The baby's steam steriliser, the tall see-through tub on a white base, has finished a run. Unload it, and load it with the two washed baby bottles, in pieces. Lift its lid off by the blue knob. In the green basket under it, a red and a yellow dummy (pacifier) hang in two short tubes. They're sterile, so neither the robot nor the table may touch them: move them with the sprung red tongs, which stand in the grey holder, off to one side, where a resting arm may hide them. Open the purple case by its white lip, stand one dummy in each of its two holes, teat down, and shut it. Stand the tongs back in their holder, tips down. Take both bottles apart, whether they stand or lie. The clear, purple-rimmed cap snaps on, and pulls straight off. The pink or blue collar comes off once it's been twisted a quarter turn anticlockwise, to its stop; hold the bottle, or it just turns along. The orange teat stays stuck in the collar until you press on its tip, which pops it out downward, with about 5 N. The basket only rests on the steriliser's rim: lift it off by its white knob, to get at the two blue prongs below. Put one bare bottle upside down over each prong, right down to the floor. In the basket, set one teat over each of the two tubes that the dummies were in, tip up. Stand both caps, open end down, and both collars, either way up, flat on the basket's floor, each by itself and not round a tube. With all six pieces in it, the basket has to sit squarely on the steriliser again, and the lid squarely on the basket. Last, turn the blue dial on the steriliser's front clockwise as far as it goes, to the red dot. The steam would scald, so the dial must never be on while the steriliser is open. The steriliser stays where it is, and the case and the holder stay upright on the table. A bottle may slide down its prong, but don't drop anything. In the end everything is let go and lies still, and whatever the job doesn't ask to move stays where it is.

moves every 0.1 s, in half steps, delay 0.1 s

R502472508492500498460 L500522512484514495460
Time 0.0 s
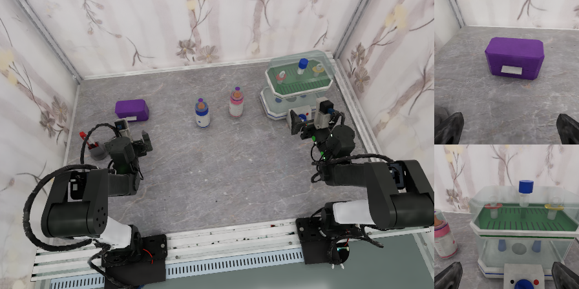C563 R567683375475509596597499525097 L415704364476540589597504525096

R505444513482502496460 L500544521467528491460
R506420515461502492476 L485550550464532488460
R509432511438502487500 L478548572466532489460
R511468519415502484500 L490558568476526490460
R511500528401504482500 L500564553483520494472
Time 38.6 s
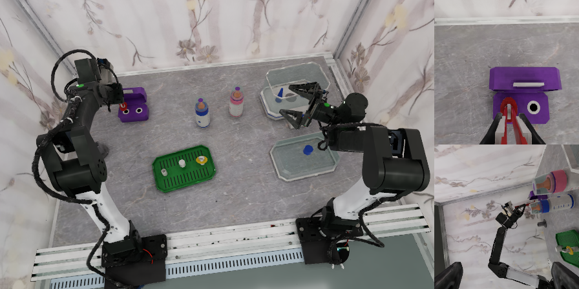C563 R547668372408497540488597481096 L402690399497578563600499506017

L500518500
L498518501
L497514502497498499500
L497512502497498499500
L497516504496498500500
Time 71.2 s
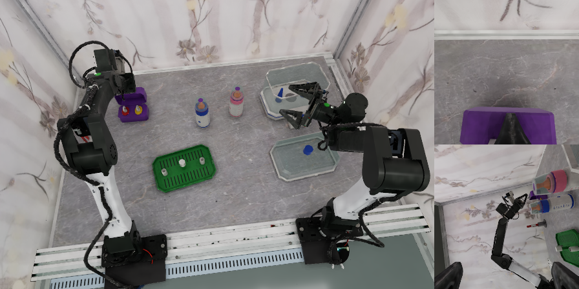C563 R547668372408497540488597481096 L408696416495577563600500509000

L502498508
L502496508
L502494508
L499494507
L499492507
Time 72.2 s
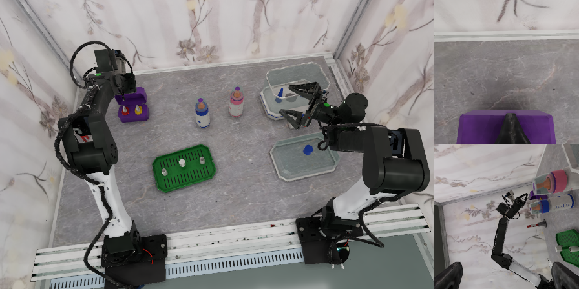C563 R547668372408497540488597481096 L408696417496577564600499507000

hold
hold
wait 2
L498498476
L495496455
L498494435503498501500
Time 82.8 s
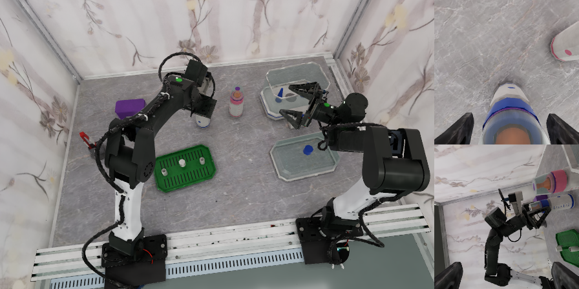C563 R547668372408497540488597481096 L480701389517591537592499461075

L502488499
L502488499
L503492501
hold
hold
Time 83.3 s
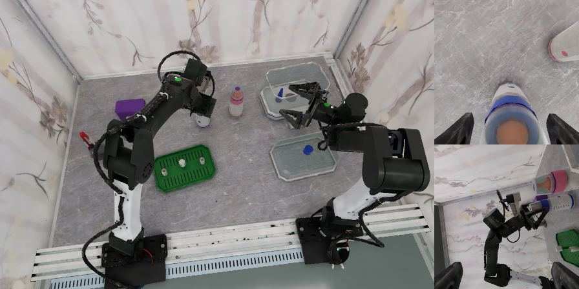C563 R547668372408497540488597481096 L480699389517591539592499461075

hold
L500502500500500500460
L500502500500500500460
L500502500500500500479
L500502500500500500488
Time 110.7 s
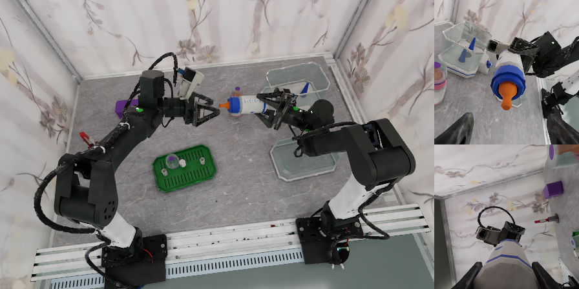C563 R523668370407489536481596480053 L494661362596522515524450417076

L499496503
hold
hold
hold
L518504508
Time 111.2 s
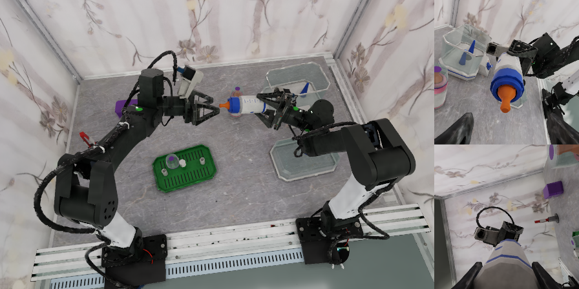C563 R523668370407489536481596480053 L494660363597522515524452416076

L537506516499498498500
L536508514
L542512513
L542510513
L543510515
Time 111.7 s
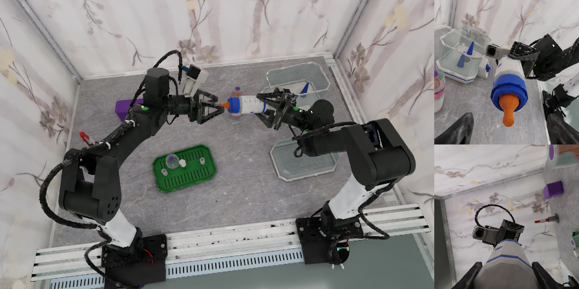C563 R523668370407489536481596480053 L498662364597521514522452415076

L536508514
L529506511500496500500
L525504511
L525506509
L527508508
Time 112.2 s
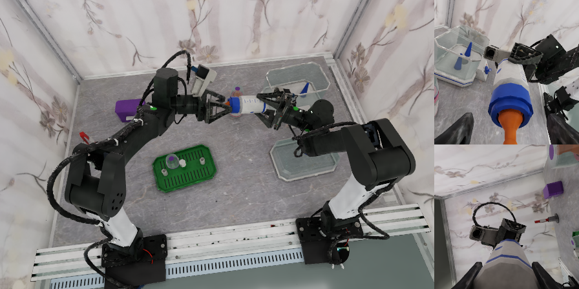C563 R523668370407489536481596480053 L503663366597520513522452415076

L526508506498498501500
L526508506
L520506507
L516504505
L512504505
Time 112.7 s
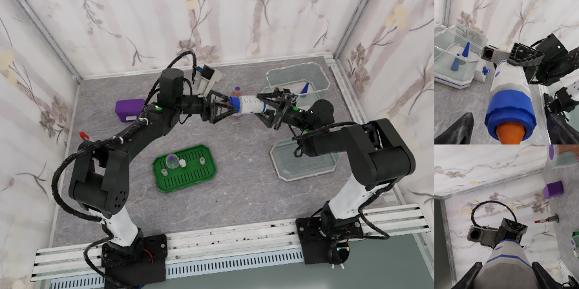C563 R523668370407489536481596480053 L506664365597521512521451415076

L510502506
L510504506
L510504506
L507502505
L505502504
hold
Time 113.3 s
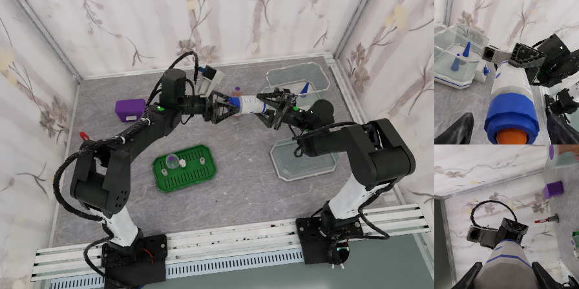C563 R523668370407489536481596480053 L507664366597521514523451416076

hold
hold
hold
hold
L499500498500500500462
L499500498500500500462
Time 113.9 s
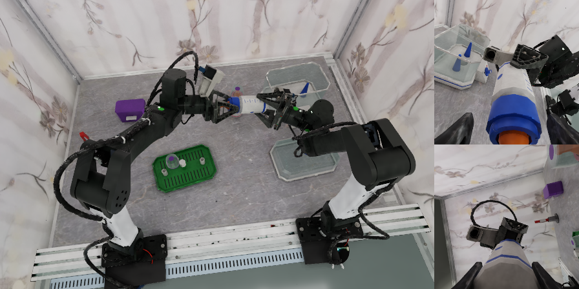C563 R523668370407489536481596480053 L507664366597521514523451416058

L499500498500500500480
L497500499500500500489
L497500499500500500489
L497500499500500500489
L499502498476496498490
L499502498451490495490
L499502498427486493490
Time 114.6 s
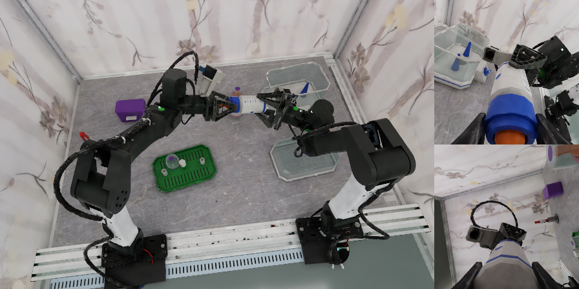C563 R523668370407489536481596480053 L508664366597521514524445420050

L499502498410482491490
L499502498400480490490
L499502498395480488490
L497500499393480489490
L498500501393478489490
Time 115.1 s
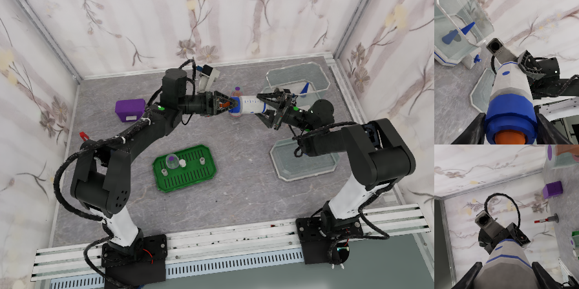C563 R523668370407490536481596480053 L508664366597522514526411461050

L500502500393480489490
L500502500395480488490
L500502500395480488490
L500502500396480487490
L500502500412482490490
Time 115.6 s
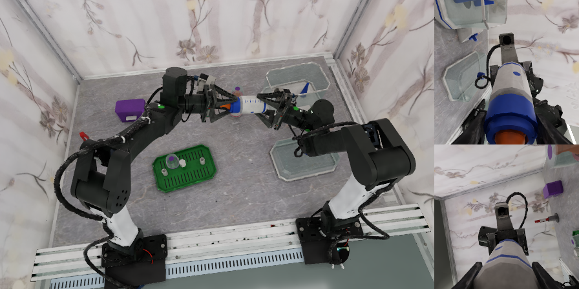C563 R523668369407489536481596479053 L508665366597522513520404519050

L500502500427486493490
L501502502450490496490
L498502501469494497490
L500502500481498499490
L500504500488500500490
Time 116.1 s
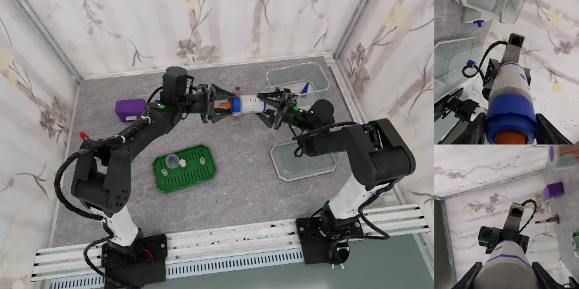C563 R523667370408489537481596480053 L508664366597522513514413547050

L480500497491500500490
L460494495494500501490
L445490492
L432486490
L445488492
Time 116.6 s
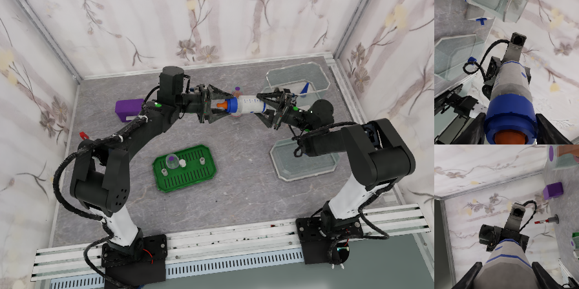C563 R523668370408489537481596480053 L503665366597523512514414550050

L465488487
L487488477
L494488473501506497490
L497486474501506497490
L499486473501506497490
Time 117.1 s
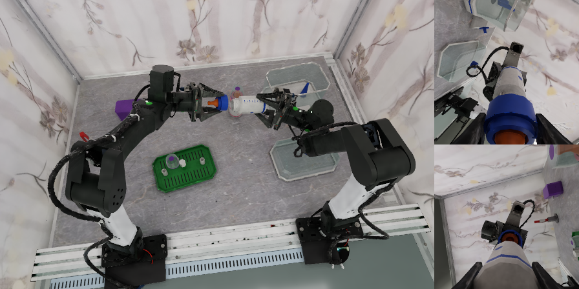C563 R523668369407489536481596481053 L498665368596524515513415551050

L499486478501506497490
L498496485
L498504492
L500510496
L500506500
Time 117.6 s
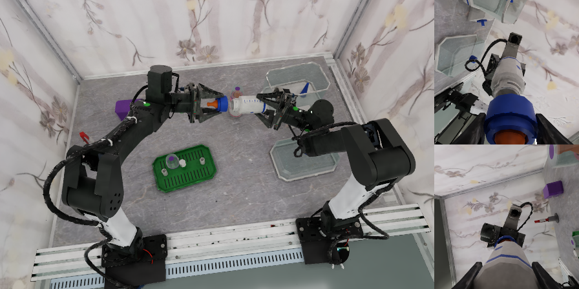C563 R523668369407489536481596480053 L498663365597522512513414550050

hold
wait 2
R521486518508512489490 L477528504508494514490
R543472536517522477490 L453554506515490526490
R563468552527532455490 L422580507523484549490
R572474563531538437490 L397596512529478564490
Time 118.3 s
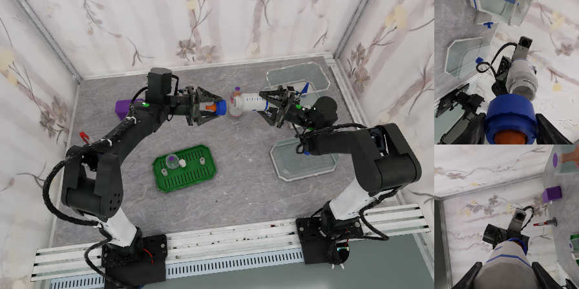C563 R528662372409492542487599490053 L494668364594530515520414546050

R569506558526536419490 L393594510531482576490
R567538550514532407490 L398590507530490582490
R563552538509524401490 L406584505525500585490
R562552529506516400490 L409572505521508587490
R560542521506506400490 L411560509519516588490
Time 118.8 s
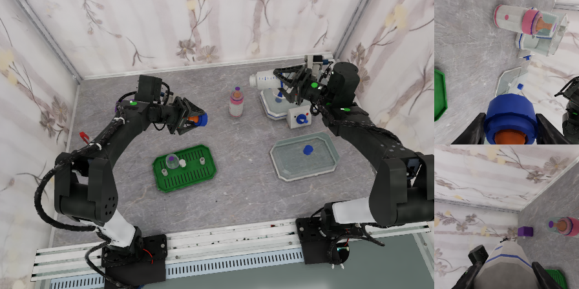C563 R540654384424521561534594511053 L478682364573563526555423533050

R560534517506498400490 L411564509514522586490
R556536519501488401490 L412576506505528587490
R556548521497484401490 L413582501496534587490
R552560519491476402490 L412580499491540583490
R547564515487470404490 L409574498488544580490
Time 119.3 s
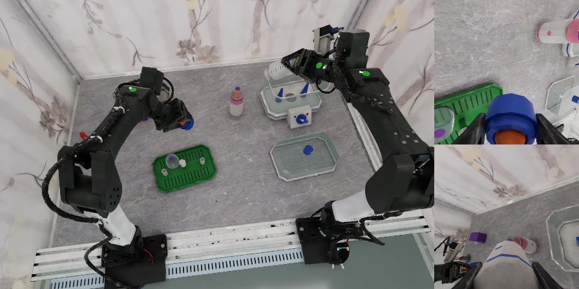C563 R549650393443551564578559522053 L465690367542588522588455514050

R541566516485464408490 L407572502486546577490
R538570515481458410490 L403574507484548573490
R530578525482456416490 L405584503481544564490
R522584536481452421490 L408592496478538554490
R505604541478458437490 L429596492480524539490
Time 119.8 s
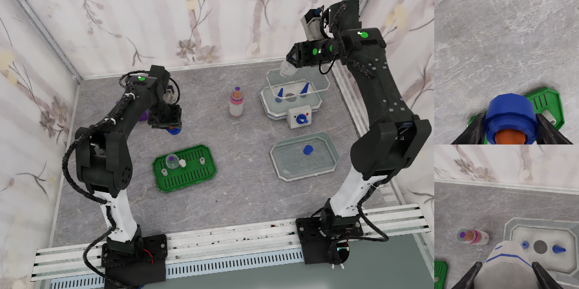C563 R556656404464576555591514539053 L453703368512599507599488488050

R491618542477466451490 L445594496486514528490
R487624519476478470490 L461568497490506519490
R489616501480486481490 L471546498493502516490
R497576490488492491490 L477528499496500514490
R498544492493494495490 L478524498495498512490
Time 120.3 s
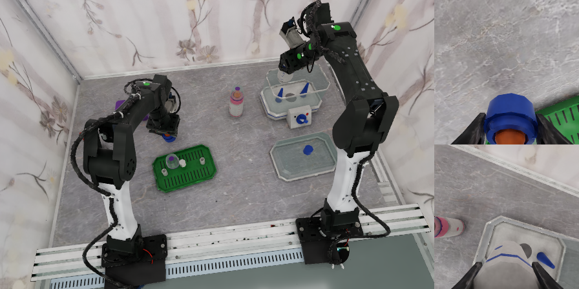C563 R554675411474586543586501551053 L449712368506600503598495482050

R497516495496496497490 L477524497495496512490
R495506496 L478522494492496511490
R495508491 L480522493493496508490
R497510490495496498490 L486518492494498506490
R497510490495496498490 L490508494496498505490
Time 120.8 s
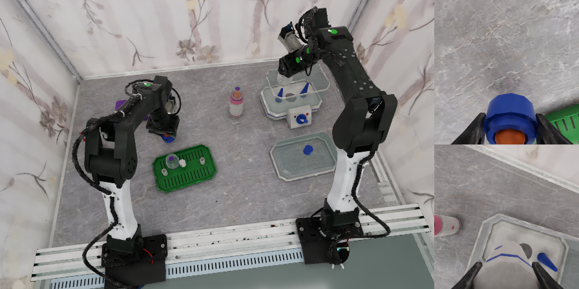C563 R554676411474586543586500551053 L447714368502600501598498482050

R497510490 L496502497
R497508490
R498508492
R497506495
R499504498 L503496501
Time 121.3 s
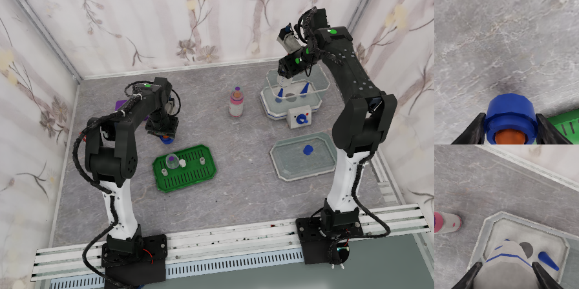C563 R554677410474587542585500552053 L446715368501600501598500482050

L503496501
L503496501
L503496501
R499504503 L502496503
L502496503
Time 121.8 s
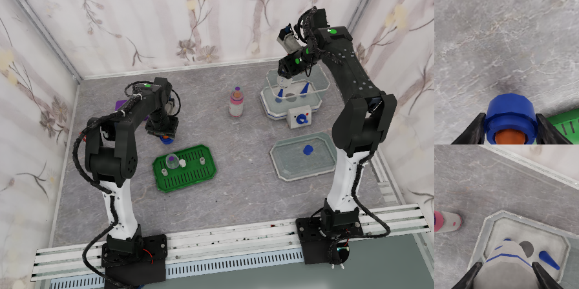C563 R554677410474587541585500552053 L446715368500600500598500482050

L502496503
hold
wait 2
R496512505504500503490 L499508503
R493528508506500503490 L500518504502500499490
R492544507 L499526503
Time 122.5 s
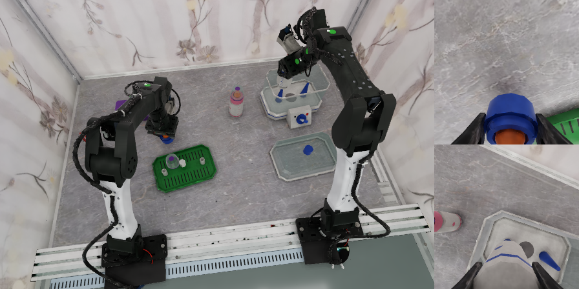C563 R554679410474587541585501553053 L446715368501600501598500482050

R495546503 L498530501
R494528506508498502490 L496534497
R495516507510500501490 L497534495
R497510506510500501490 L496532493
R497512502508500502490 L496530493498498501490
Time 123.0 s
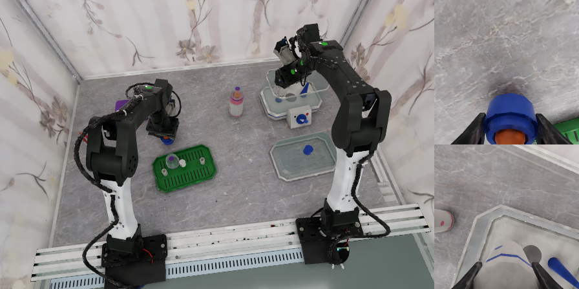C563 R553691410474588539585501553053 L446718368501600501598500482050

R498512501506500503490 L496524493
R498508501505500502490 L495520496
R498504501508500502490 L497516495
R500506500505500502490 L497514495
R498510497 L496514493
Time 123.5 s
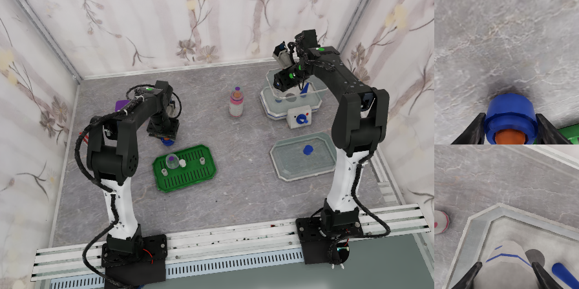C563 R553696410474588539585502553053 L446719368501600501599500483050

R497502499 L496514493
R499504498 L497512495
R498506497 L498508497
hold
R499496498
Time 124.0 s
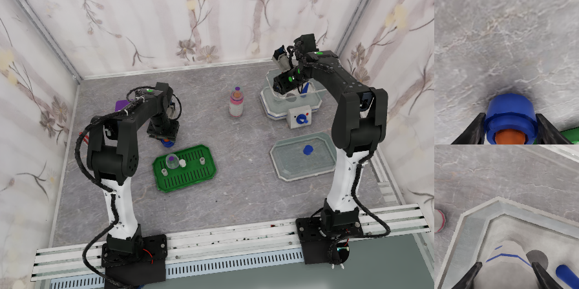C563 R553698410474588539585501553053 L446721367500600500599500483050

R497492499
R497490499
R499490498
R499490498
R497488499
R497488499
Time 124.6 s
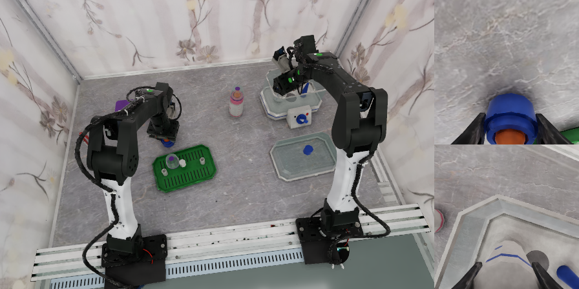C563 R554699410474588540585501553053 L446721367500600500599500483050

R497488499
R497490499
R497490499
R497490499
R498492501
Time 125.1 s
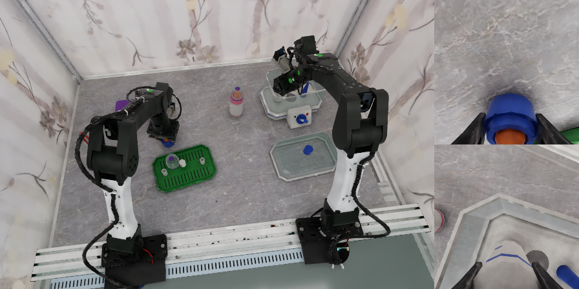C563 R554698410474587541585501553053 L446721367500600500599500483050

R498494501
hold
hold
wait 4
R498498501500500500514 L498502501500502500514
R498498501500500500510 L498502501500502500511
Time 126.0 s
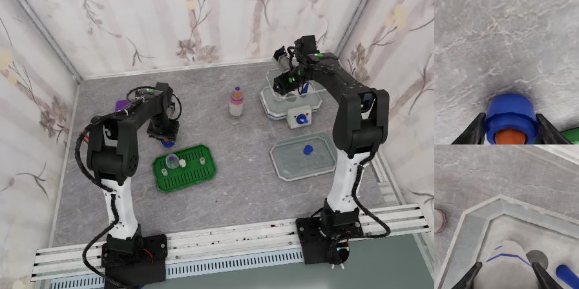C563 R553698410473587541585501553055 L446721368501600501599500483052

R500498500500500500507 L499502498500502500508
R505500502
R507504501 L500496500
R507506501 L500494500
R509508500 L500494500
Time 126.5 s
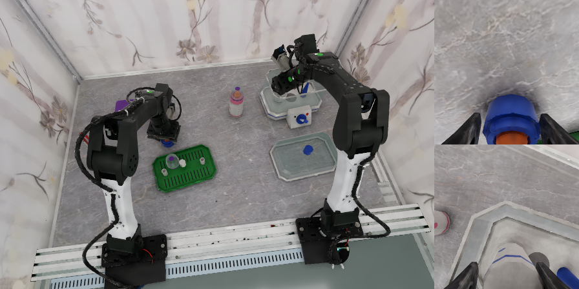C563 R552696410472586542584501554063 L446722367501600501599500483060

R508508498 L500494500
R508508498 L500494500
R508480498 L501482502
R506452499 L501470502
R509422495497506504500 L502462503
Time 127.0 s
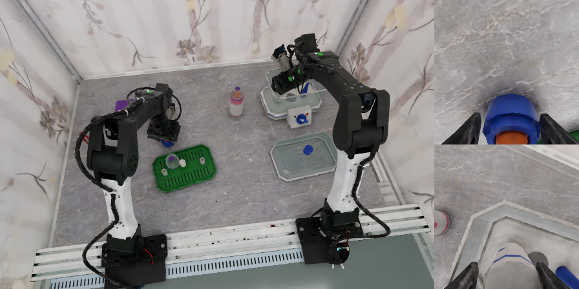C563 R552693410472586542584501554063 L446721367500600500598500483060

R512410489498508508500 L503458505
R515404469494522531500 L502458503
R517392456494534554500 L504456503
R519388453496540571534 L503456501
R515394453497540577534 L504456503
